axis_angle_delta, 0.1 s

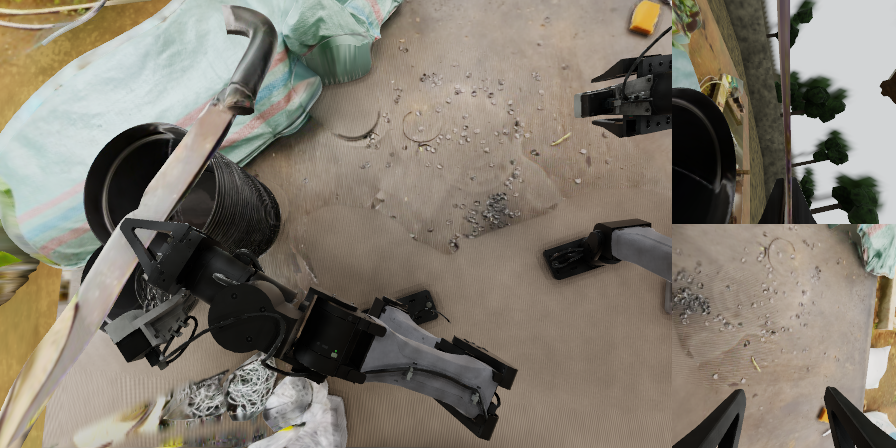R 240 -212 297, 44 30 -85, 90 -20 39, 61. L 219 443 558, 74 66 13, -1 -19 98, 4. Camera 75 188 944, 19 10 -98, -31 -94 -16

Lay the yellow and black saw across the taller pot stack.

right position: 0.0 0.0 0.0; gripper: 6.2
left position: -1.1 4.3 -1.2; rotation: -0.73 -0.10 0.68 9.3; gripper: 0.0
